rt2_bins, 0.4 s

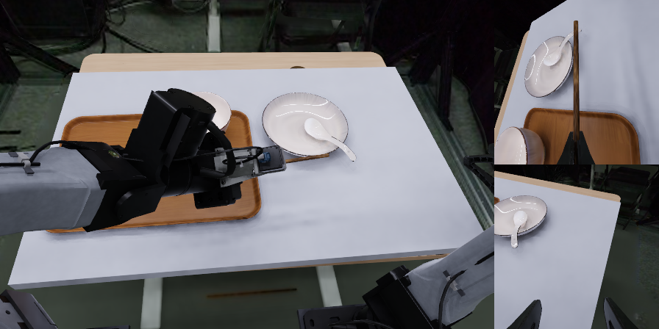R 227 -453 117, 79 32 -53, 37 -93 0, 60. L 234 -57 104, 44 -67 -60, -85 -10 -52, 4. Camera -84 -6 550, 59 -10 -80, -10 -99 5

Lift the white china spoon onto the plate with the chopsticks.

0 128 128 128 128 128 128 89 132 176 123 129 127 125 255
